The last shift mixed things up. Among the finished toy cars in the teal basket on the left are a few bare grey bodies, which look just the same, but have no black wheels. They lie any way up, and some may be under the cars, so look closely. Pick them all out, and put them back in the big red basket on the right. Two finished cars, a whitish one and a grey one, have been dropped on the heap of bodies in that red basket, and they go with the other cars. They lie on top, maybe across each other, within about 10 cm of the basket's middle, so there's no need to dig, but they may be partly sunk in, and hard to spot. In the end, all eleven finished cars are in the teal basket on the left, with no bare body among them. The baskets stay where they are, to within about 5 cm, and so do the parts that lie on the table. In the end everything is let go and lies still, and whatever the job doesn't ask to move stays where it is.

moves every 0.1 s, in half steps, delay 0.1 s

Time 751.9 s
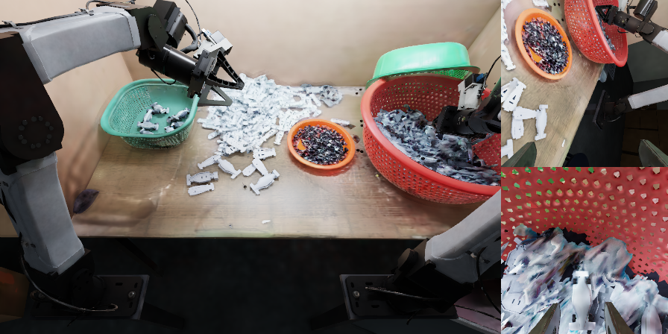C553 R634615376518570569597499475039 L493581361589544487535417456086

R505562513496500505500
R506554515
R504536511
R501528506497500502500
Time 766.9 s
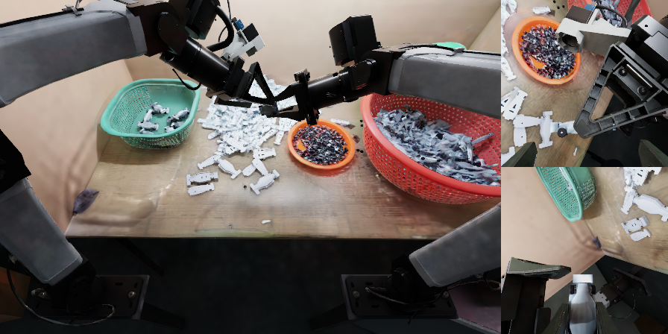C553 R508582351411544510534580450024 L506578350578562502548441435086

R509508507500506496500
R509508507500504496500
R508504505
R507502503
R507502503
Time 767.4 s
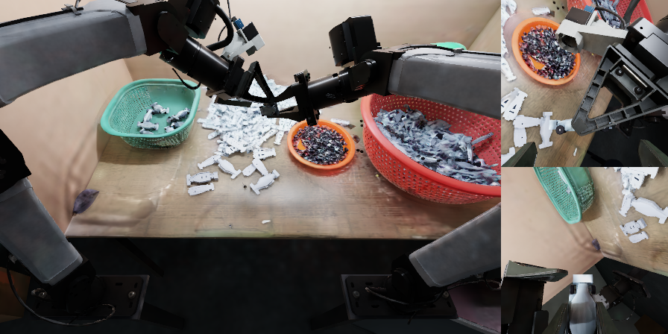C553 R508583351412545510535579450024 L506578350579562502548441435086

R507502503
R507502503
R507502503
R507502503
R504500502
hold
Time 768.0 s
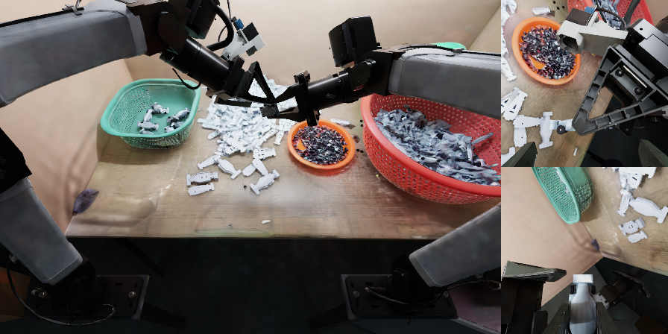C553 R508583351412546510535578449024 L506578350579562502548441436086

hold
hold
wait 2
L503510498
L509518495499502498500
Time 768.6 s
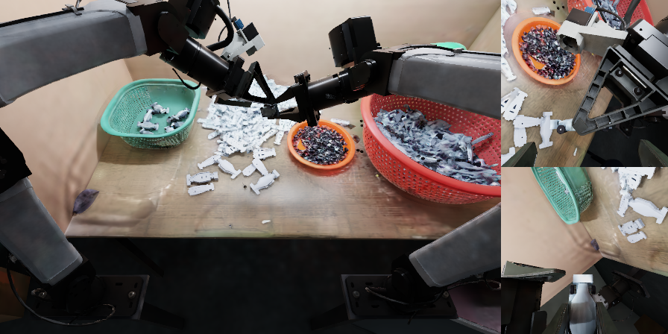C553 R508583351412546510535579449024 L506578350579562502548441436086

L518532491
L526548485496504498500
L524554481492502502500
L522548478489502504500
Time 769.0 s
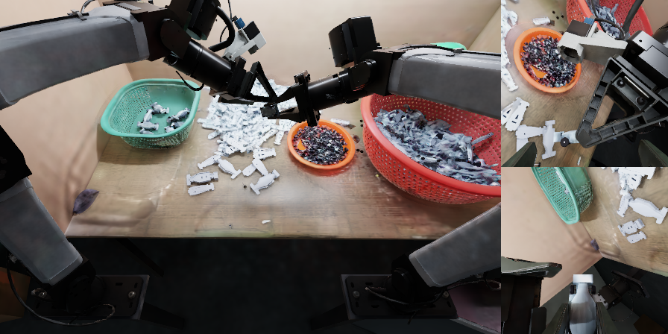C553 R508583351412546510535579449024 L508579352581559504546442433086

L517536478490502503500
L512528481492500502500
L508528482491500505500
L507528480491500505500
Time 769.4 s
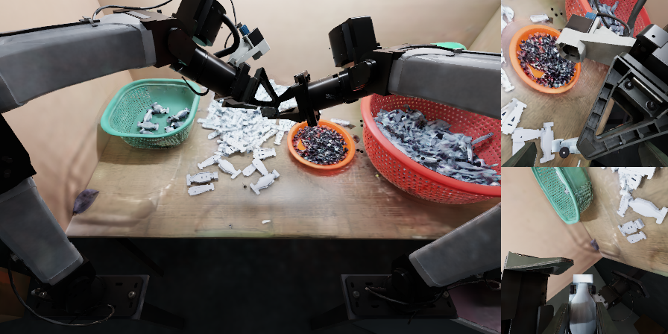C553 R508583351412546510535579449024 L510581352581559503546441433086

L507526480493500504500
L507526480491500505500
L507526480493500504500
L508524482493500504500
L508524482493502504500
L508524482493502504500
L506522483493500504500
L506522483493500504500
L508522482493502504500
L508522482493502504500
L508522482493502504500
L506522483493502504500
L506520483493500504500
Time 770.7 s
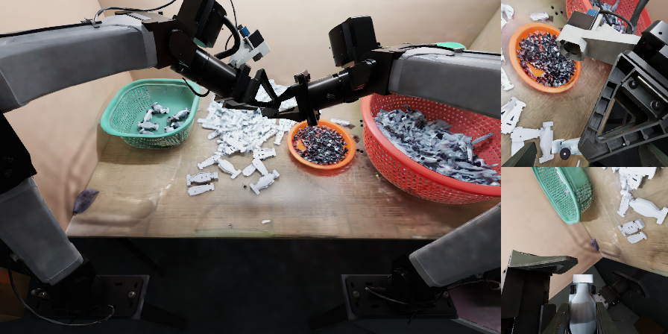C553 R508583351412546510535579450024 L510582352581559503546441434086

L504520484495500503500
L502520485495500503500
L503520486495500503500
L503514486
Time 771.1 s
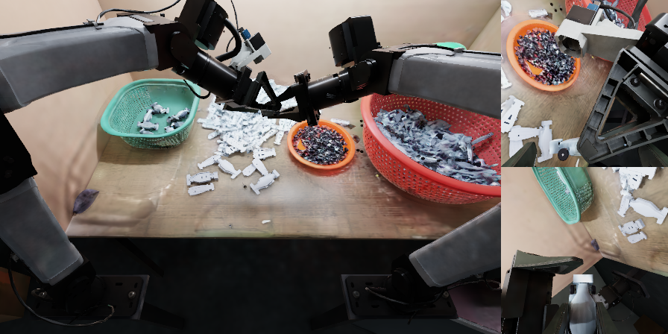C553 R508583351412546510535579450024 L510583351580560502546440434086

L505514488
L505514488
L505514488
L503514489
L503514489
L501510490
L502510492
